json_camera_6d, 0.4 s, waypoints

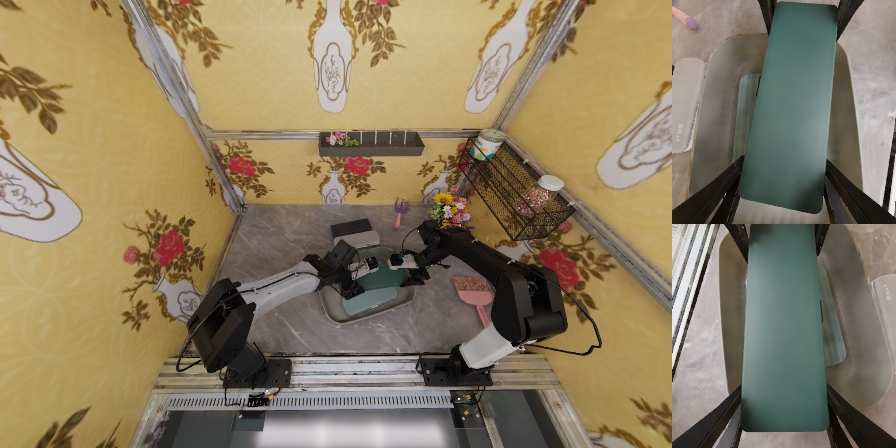R 231 186 743, -55 61 57, -14 -74 66, 68. L 76 202 725, 55 37 75, 29 76 -58, 72. Camera 800, -1 -65 -76
{"right": {"position": [0.231, 0.186, 0.743], "rotation": [-0.823, -0.283, -0.492, -0.136, -0.743, 0.655], "gripper": 0.068}, "left": {"position": [0.076, 0.202, 0.725], "rotation": [0.788, -0.534, -0.307, 0.287, 0.759, -0.585], "gripper": 0.072}}

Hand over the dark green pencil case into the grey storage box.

{"right": {"position": [0.229, 0.185, 0.742], "rotation": [-0.819, -0.286, -0.498, -0.138, -0.744, 0.654], "gripper": 0.027}, "left": {"position": [0.076, 0.202, 0.725], "rotation": [0.787, -0.535, -0.307, 0.288, 0.759, -0.585], "gripper": 0.090}}
